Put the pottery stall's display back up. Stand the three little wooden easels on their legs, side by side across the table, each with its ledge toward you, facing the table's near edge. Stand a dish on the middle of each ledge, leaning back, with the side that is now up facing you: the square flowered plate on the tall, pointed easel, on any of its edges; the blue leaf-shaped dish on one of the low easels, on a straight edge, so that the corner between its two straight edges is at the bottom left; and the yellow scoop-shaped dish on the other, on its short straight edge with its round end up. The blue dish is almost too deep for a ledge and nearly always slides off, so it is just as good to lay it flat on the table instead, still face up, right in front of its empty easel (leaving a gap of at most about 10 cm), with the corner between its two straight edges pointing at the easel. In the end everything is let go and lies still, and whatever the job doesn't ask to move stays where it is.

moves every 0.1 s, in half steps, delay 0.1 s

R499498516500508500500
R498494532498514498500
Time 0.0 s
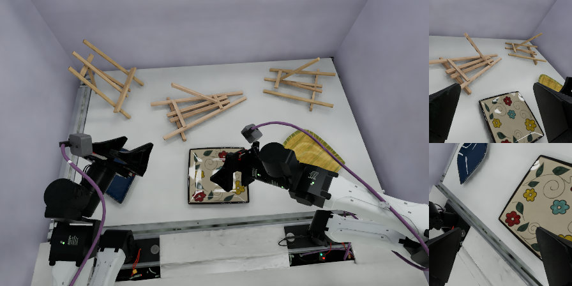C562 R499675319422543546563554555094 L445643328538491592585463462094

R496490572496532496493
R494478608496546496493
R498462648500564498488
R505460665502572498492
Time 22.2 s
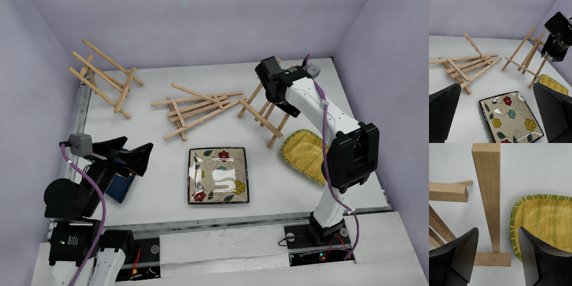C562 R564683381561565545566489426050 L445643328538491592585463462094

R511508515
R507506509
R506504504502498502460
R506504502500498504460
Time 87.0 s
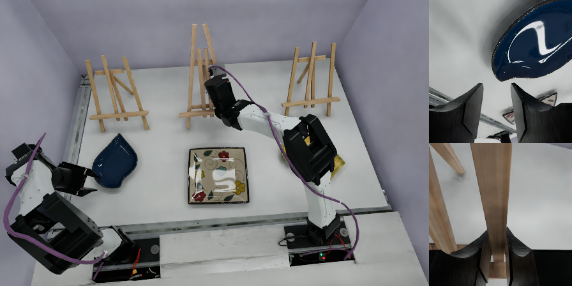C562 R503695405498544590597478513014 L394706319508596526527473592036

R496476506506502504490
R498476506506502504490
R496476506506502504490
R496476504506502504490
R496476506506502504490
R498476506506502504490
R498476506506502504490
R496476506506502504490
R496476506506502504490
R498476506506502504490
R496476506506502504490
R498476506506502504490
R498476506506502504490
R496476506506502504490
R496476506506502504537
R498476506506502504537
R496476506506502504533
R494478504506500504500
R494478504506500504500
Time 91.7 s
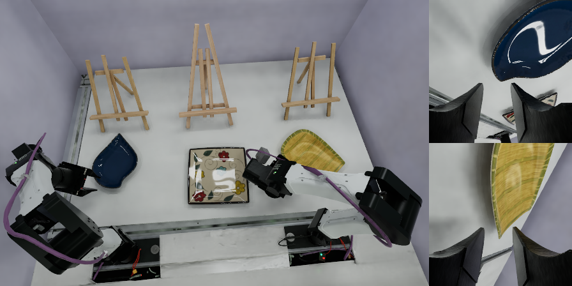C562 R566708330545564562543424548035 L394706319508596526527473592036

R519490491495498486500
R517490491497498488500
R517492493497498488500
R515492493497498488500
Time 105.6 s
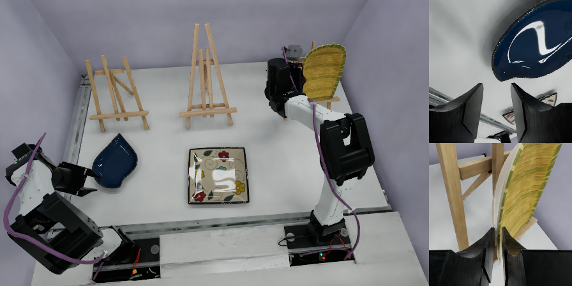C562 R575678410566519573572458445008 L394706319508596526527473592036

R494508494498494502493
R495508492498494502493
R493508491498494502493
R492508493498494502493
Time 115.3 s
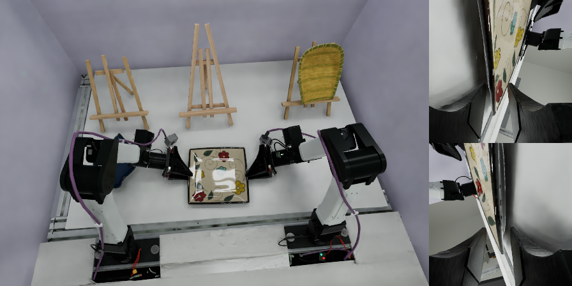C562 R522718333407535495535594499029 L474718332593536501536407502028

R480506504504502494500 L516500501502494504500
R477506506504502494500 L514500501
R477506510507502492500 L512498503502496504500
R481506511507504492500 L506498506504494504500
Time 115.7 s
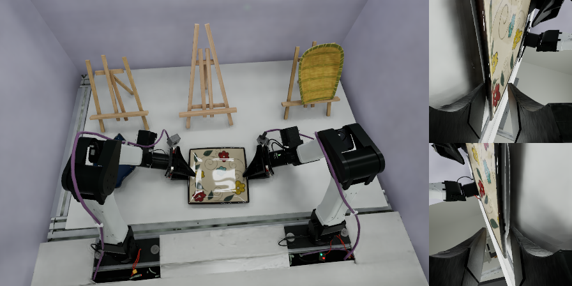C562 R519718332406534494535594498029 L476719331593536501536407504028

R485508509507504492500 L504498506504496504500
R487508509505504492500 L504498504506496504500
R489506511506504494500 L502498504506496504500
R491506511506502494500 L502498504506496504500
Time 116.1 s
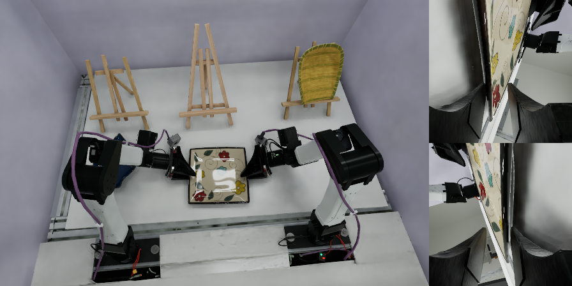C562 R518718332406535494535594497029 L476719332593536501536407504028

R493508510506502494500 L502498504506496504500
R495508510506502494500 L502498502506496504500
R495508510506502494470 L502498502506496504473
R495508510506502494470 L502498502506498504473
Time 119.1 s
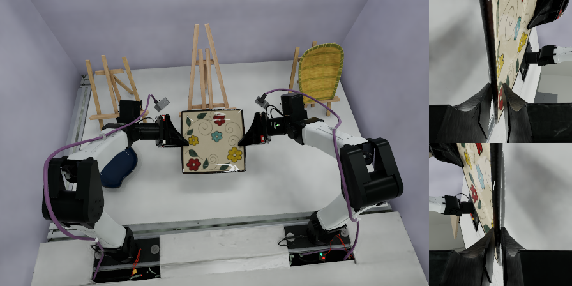C562 R514689355407535511536584541006 L471688353591535522541416464014

R483400609572498506494 L488402601572502502490
R483410615570496505494 L488414605570502501490
R483424621568496505494 L487428611568502501490
R482432623566498503494 L487436613566502501490
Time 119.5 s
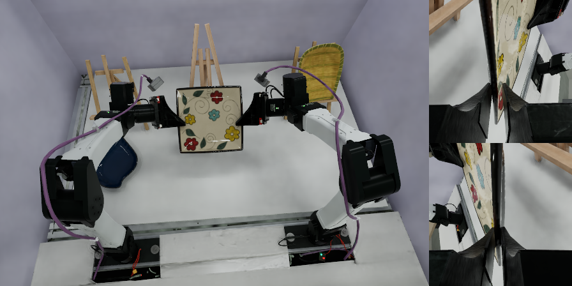C562 R511679369406530518534571561006 L469678367590529531543429443014

R483430621566498503494 L487436615566502501490
R482424623570498503494 L487428615568502501490
R483422617570498505494 L487426611568502501490
R483422609568498505494 L488428603568502501490
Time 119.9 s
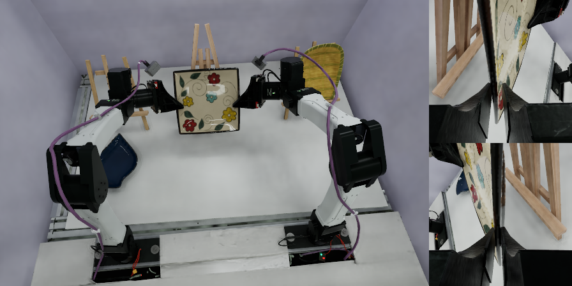C562 R509675385406525523533557575006 L467674383590523538544443431014

R487430587558498505494 L492434582558504501490
R489434569552498504494 L493438564550504500490
R492440546542500503494 L497444542540504499490
R494444530536500503494 L498448526534504499490
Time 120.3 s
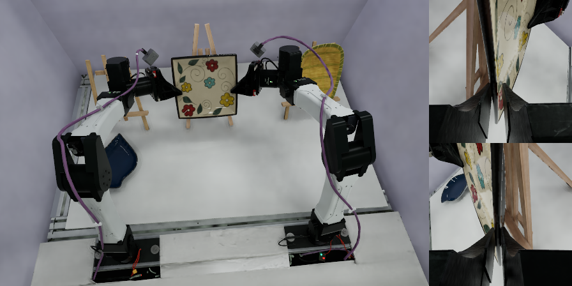C562 R508673395406521526533547582006 L465672392589519541544453423014

R494448520530498502494 L499452516530504498490
R495450518528498502494 L499454514528504498490
R495450518528498502494 L499454514526504498490
R495452516526498502494 L499456512526504498490
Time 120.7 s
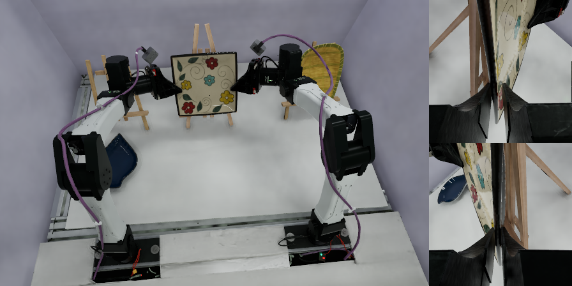C562 R508672396406520526533544583006 L465671393590518541544455422014

R495454516524498502494 L499458512524504500490
R495454516524498504494 L499458512524504500490
R495456514524498504494 L499458510524504500490
R495456514524498504494 L499460510522504500490
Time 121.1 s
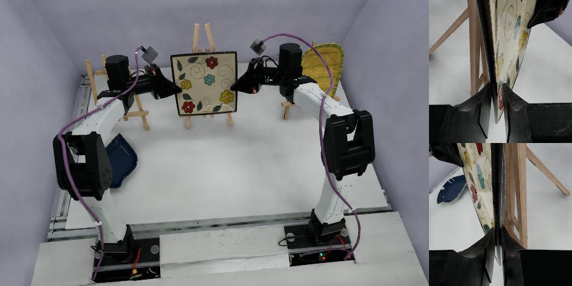C562 R508671396406520526533544584006 L465671393590517541544456422014

R495456514524498504494 L499460510522504500490
R495456514524498504494 L499460510522504498490
R495456514524498504494 L499460510522504500490
R495456514524498504494 L499460510522504500490
R495458514522498504494 L499460510522504500490
R495460512522500504494 L499462510522504498490
R495464510518500503494 L499466508518504497490
R497470508514500503494 L502472504514504497490
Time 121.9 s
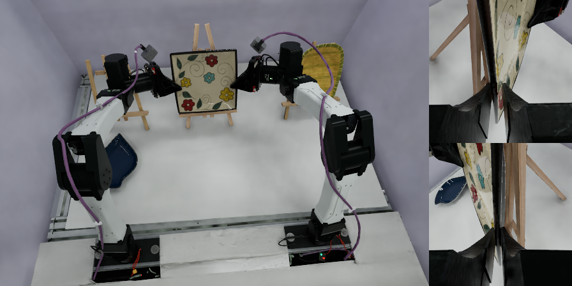C562 R508669397405518527532540586006 L465669394590516542544460420014

R498474504510500501494 L502476502512502499490
R498474504510500501494 L500476502510502499490
R498476504510500501494 L502478502510502499490
R498476504508500501494 L500478500510502499490
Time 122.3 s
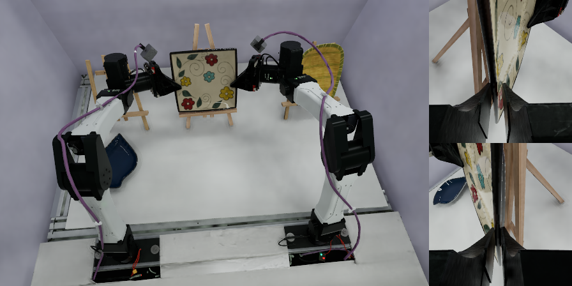C562 R508669397405518527532539586006 L465669394590515542544461419014

R498478504508500501494 L502478500510502499490
R498476504508500503494 L502478500508502499490
R498478502508500503494 L500480500508502499490
R498478502508500503494 L500480500508502499490
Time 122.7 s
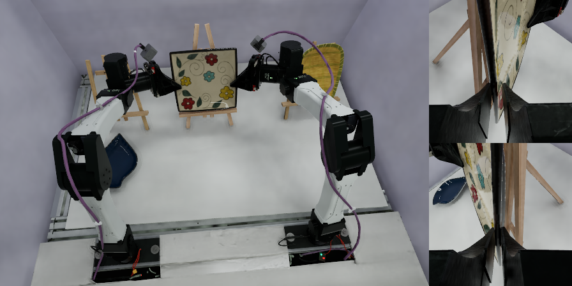C562 R508669397405518527532538587006 L465668394590515542544461419014

R498478502508500503494 L502480500508502499490
R498478502508500503494 L500480500508502499490
R498478502508500503494 L502480500508502499490
R498480502508500503494 L502480500508502499490
R498480502506500502494 L502480500508502499490
R498480502506500502494 L502482500506502498490
R498482502 L500482500506502498490
R498482502 L502482498506502498490
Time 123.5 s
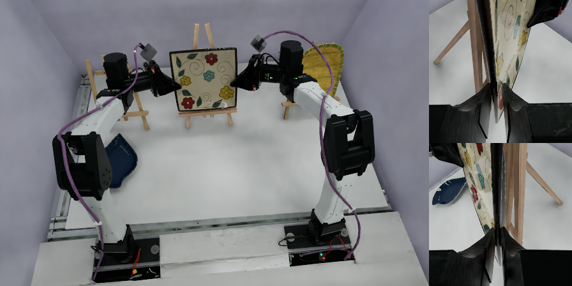C562 R508668398405517527532537587006 L465668395590515542544462419014

R498482500 L502484498506502498490
R498484500 L502484498506502498490
R498486504 L502486502506502498490
R497488508506500500494 L502490506506502498490
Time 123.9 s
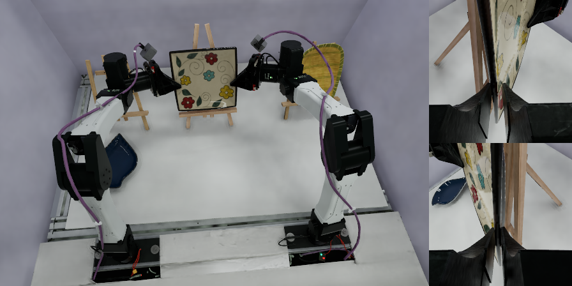C562 R508668398405517528532537587006 L465668395590514542544463418014

R497494516508500501494 L501496514508504497490
R496500524510500499494 L500502522510504497490
R496510532510500499494 L500514530510504497490
R497520534508502499494 L501522534510504497490
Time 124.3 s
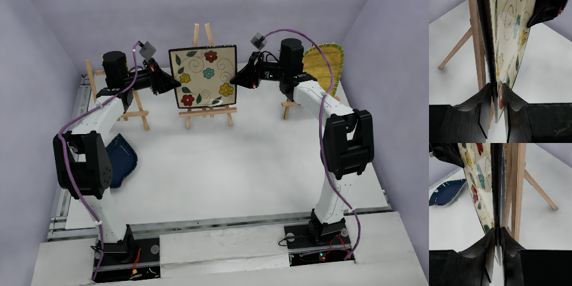C562 R507667400405516528532533589006 L465668397590512542544466417014

R498518530506502498494 L502520530508502497490
R500512526506502498494 L502514526508502497490
R499502518506500500494 L503502518508502499490
R499496514 L503496512508502499490
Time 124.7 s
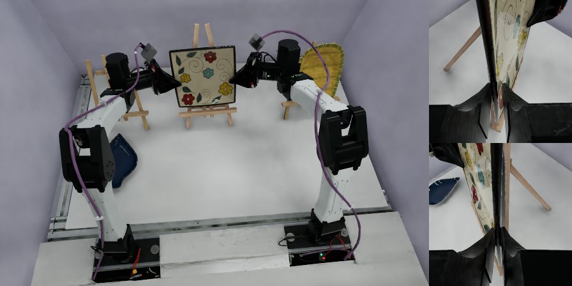C562 R507671404406516529533531589006 L464672401590511542543468416014

R501498508 L504496506
R502502506 L504500504
R502510502 L504508502500500498490
R502518500498500500494 L504516500
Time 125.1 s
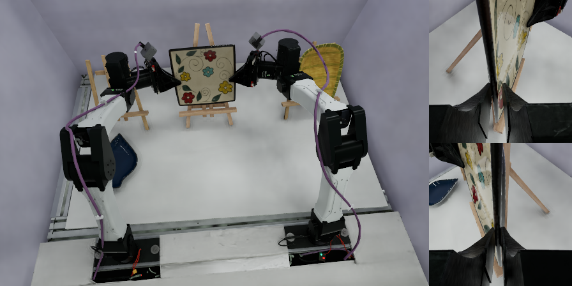C562 R507670404406515529533529590006 L464671402590510542543469415014

R502528498 L504526496496500500490
R504538494492500499494 L504534494494500500490
R504538494492500499494 L504536494492500499490
R505544492490500499494 L505542492490500499490
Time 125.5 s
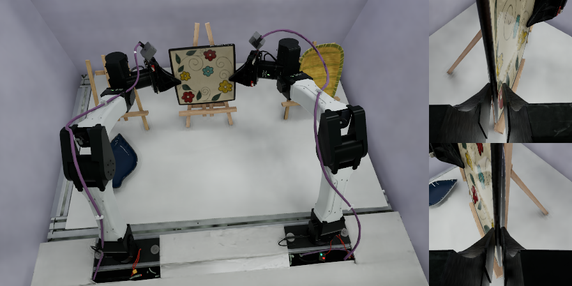C562 R507670405406514529532528590006 L464671402590509542543470415014

R505546492490500497494 L505544492490500499490
R505544490490500497494 L505542492490500499490
R505546490490500497494 L505544490490500499490
R505546490490502499494 L505544490492498499490
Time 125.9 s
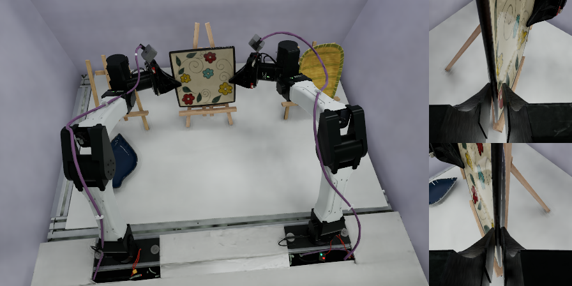C562 R507672404406515529532529590006 L464673401590510542542469415014

R505544490490502499494 L505540492492498499490
R505542490490502499494 L505538492492498499490
R504532494492502499494 L504528496494498500490
R504528496494500500494 L504526498
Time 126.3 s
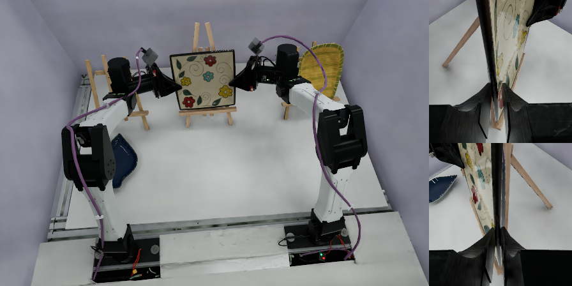C562 R507675403405515529532530590006 L464676400590510541542468415014

R504528496492500497494 L504524498
R504528494492502497494 L504524498494498500490
R504528494492500497494 L504524498494498500490
R504528494492502499494 L504524496494498500490
R504528494492502499494 L504524496494498500490
R504528494492502497494 L504524498494498500490
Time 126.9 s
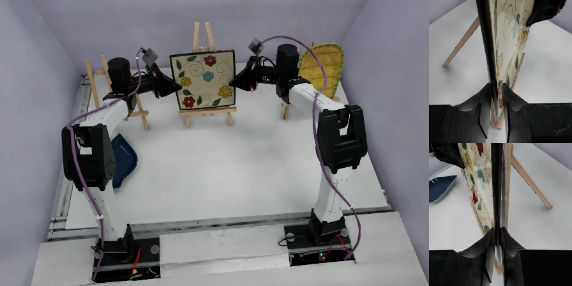C562 R507675403405515529532530590006 L464676400590510541542468415014

R504528494492500497494 L504524498494498500490
R504528494492500497494 L504524498494498500490
R504528494492502497494 L504524498494498500490
R504528494492502497494 L504524498494498500490
R504528494492502497494 L504524498494498500490
R504528494490502497494 L504522498494498500490
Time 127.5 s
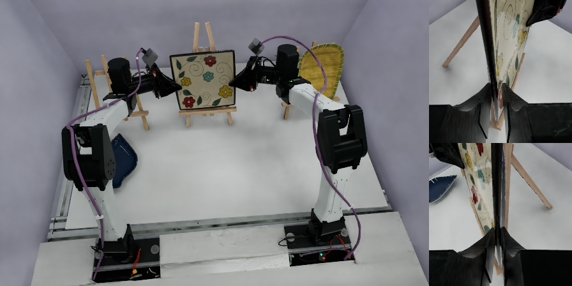C562 R507675403405515529532529590006 L464676400590510541542468415014

R504528494490502497494 L504522498494498500490
R504524496492502499494 L504518498494498502490
R504520496492500499494 L504512500
R504518496494500500494 L504512500
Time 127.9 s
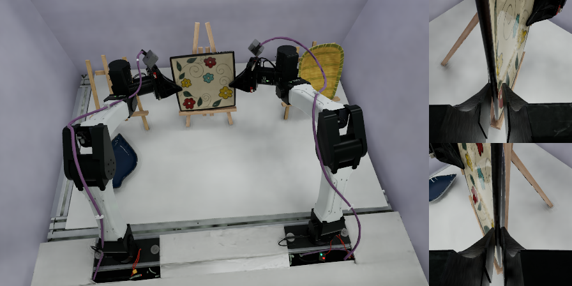C562 R507676403406515529532530590006 L464677400590510541542467415014

R504518496494502500494 L504512500
R504518496494502500494 L504512500
R504518496494500500494 L504510500
R504518496492500499494 L504510500
R504518496492500499494 L502512500
R504518496492500499494 L504510500
R504518496492500499494 L504512500
R504518496494502500494 L504512500
R504518496494500500494 L504510500
R502518496494500500494 L502512500
R502518496492500497494 L504510500
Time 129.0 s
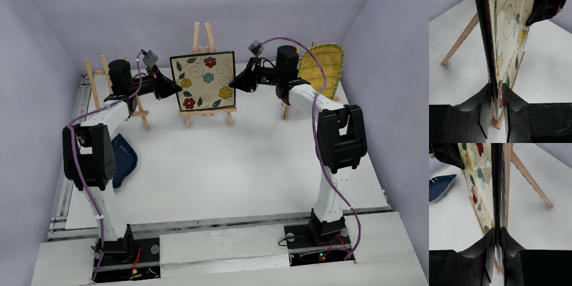C562 R507676403405515529532530590006 L464677400590510541542467415014

R504518496492500497494 L504510500
R504518496492500497516 L504510500496498502514
R504518496492500497516 L504510500496498502510
R504518496492500499514 L504510500496498502509
R504522496490502497500 L498510502
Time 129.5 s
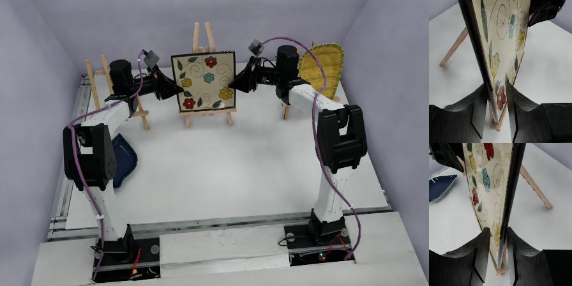C562 R507675403405514528531529591021 L466677400591510541542467415024

R504524498490504497500 L494510502
R504524498490504497500 L494510502
R504524496488504497500 L496510502
R506526496488504497530 L496508502496498500529
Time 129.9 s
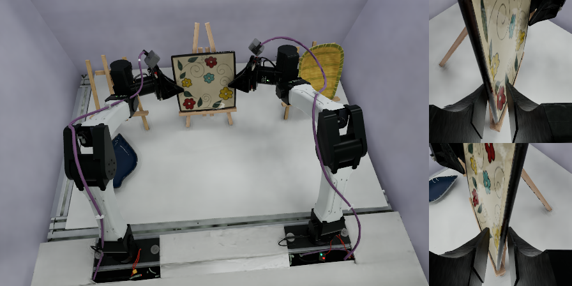C562 R507675403405513528531528591021 L466678400591510541542467415024

R506528496486504495530 L496508502496498500529
R506530496486504495523 L494508504496498500522
R506532496484506495500 L492508503
R506532496484506495500 L492506503
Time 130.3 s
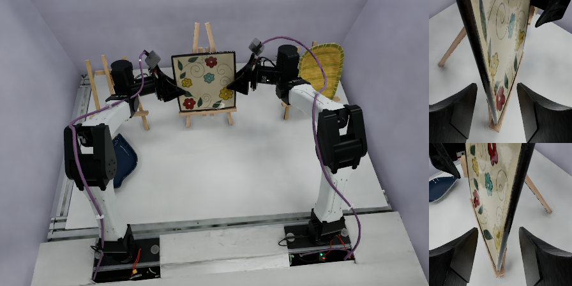C562 R507674403405512527530527592051 L466678399591511540541467415052

R508532499484506495500 L492504503
R508532499484506495500 L492504503
R512534499484506495500 L488504503
R516532499484506495500 L482504503
R528534502484506495500 L470504504
R540534503484506495500 L460504503
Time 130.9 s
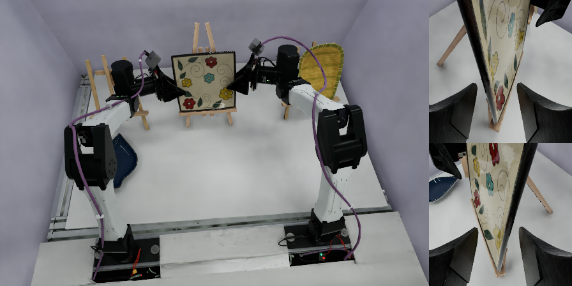C562 R506674403404512526529527592051 L466678399591511540541466415052

R552534506484506495500 L448502502
R564534507485508493500 L431502505
R570534501485508493500 L424500502502494502500
R571532493483506493500 L422496496
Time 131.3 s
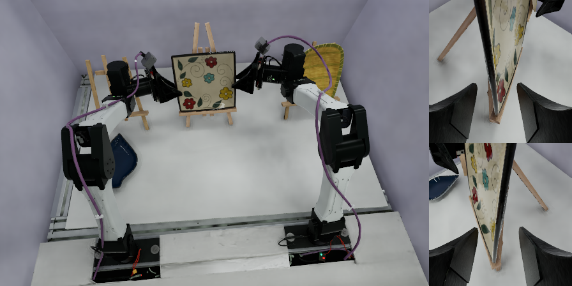C562 R513674404405512527530527592051 L460679398591511540541464416052

R570526483483504493500 L425492488
R566522477482504495500 L431488483
R556518472484504495500 L441484481
R547516470484504495500 L449478480
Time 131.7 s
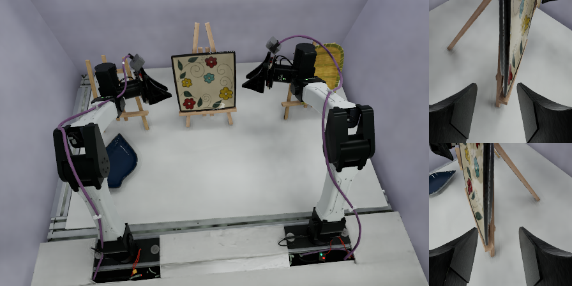C562 R522674405405512528530527592051 L451681397591512540542463417052

R540520471482504495500 L457472481
R536524473482504495500 L461468481506500502500
R534528475480504494500 L461464481508498503500
R532530474480504494500 L463460483508498501500
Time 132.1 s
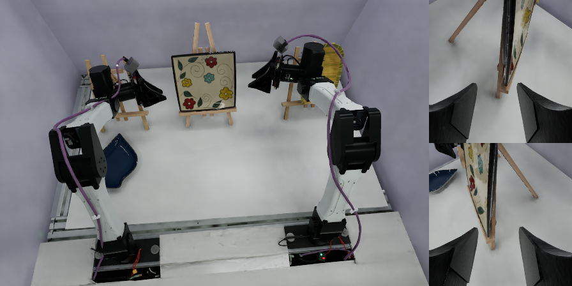C562 R526672403405512527530526592051 L448683396591512539541461417052

R526528478480504494500 L469456488510498501500
R526526478480506496500 L471456486510498501500
R528524476482506497500 L469458486510498503500
R526522478482506497500 L471460486510498503500
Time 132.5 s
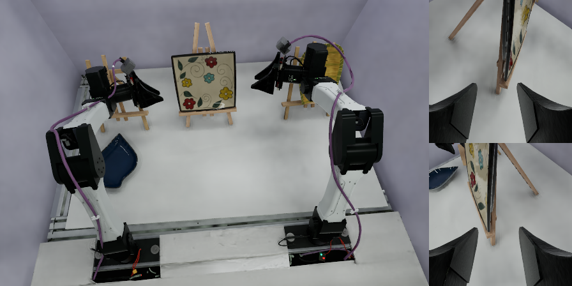C562 R528673402405513527529526592051 L446682395591512539541461417052

R524522480482506497500 L473460488510496503500
R518522481482506497500 L477458492510496503500
R513526483482506497500 L481458492510498501500
R513526483482506495500 L483460493510498501500
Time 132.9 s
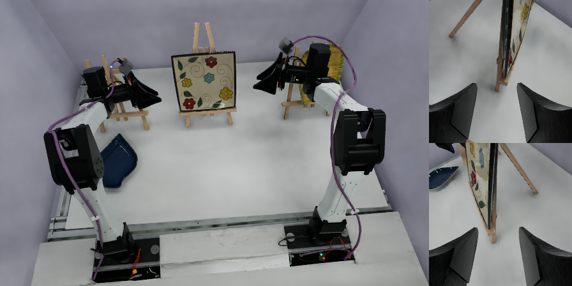C562 R529672402405512527529526592051 L445682394591512539541462417052

R513526483482506495500 L482460495510498501500
R513526483482506497500 L480462494510496503500
R513524483482506497500 L480460494510496503500
R513522485482506497500 L480462494510496503500
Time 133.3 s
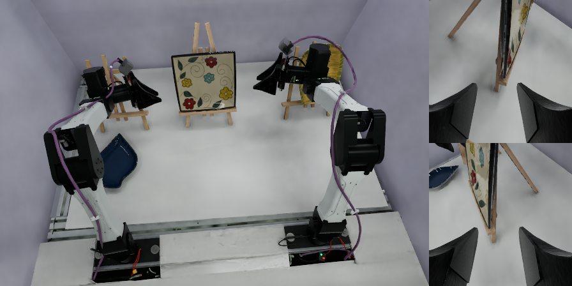C562 R529673402404513527529526592051 L445682394591512539540462417052

R513522485482506497500 L480460494510496503500
R513522485482506497500 L480460496510496503500
R513522485482506497500 L480460496510496503500
R513524485482506497500 L480460496510496501500
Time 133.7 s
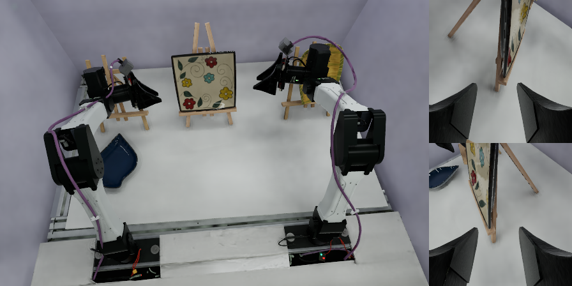C562 R529673402404513527529527592051 L445682394591512539540461417052

R511522485484506497500 L480458496510496501500
R509520489486506497500 L480458496510496501500
R507520492488504497500 L480460496510496503500
R504518494488504497500 L480460496512496503500
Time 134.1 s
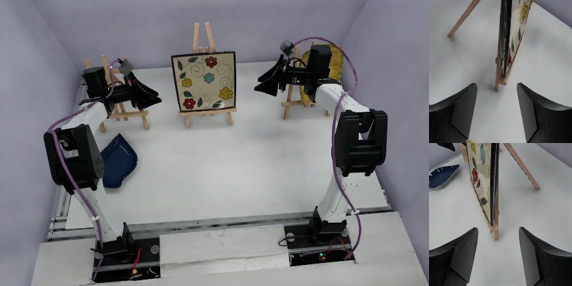C562 R530673400405513527530528591051 L445682394591512539540461417052

R504518494488504497500 L480460496510496501500
R504518494488504497500 L480458496510496501500
R504518496490504497500 L480458496510496501500
R504516496490504497500 L480458496510496503500
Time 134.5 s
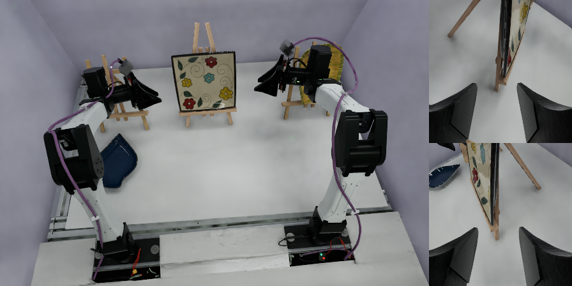C562 R530673400405514527530529591051 L445682394591512539540461417052

R504516496490504497500 L480460496510496503500
R506516496490504497500 L480458496510496501500
R504516496490504497500 L480458496512496501500
R504516496490504497500 L480458498512496501500
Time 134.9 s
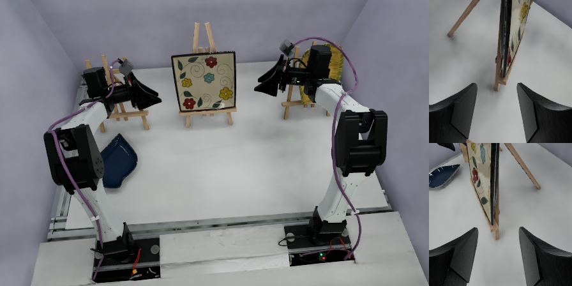C562 R530673400405514527530529591051 L445682394591512539540461417052

R504516496490504497500 L480458496512496503500
R504516496490504497500 L480458496510496501500
R504516496490504497500 L480458496510496501500
R504516496490504497500 L480458496510496501500
R504516496490504497500 L480458496510496501500
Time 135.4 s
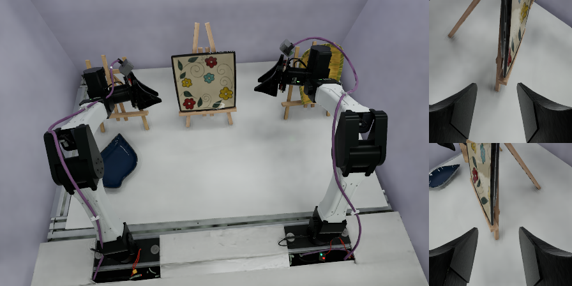C562 R530674400405514527530529591051 L445682394591512539540462417052

R504514496490504497500 L480458496510496501500
R504512498492504497500 L480458496510496501500
R504508500496504498500 L480458496510496501500
R504506500 L480458496510496501500
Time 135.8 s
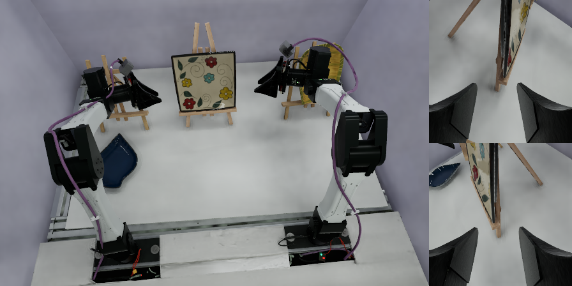C562 R530675399405516527531532589051 L444682394591512539541462417052

R504504502 L482462497510496501500
R504502502 L490472497508498501500
R504502502 L498490498
L502504500
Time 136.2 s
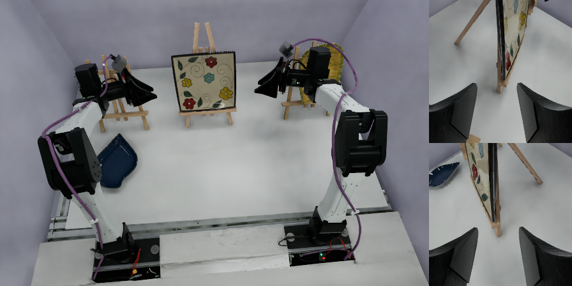C562 R531675399405516527531533589051 L442676393591510541542468415052

done
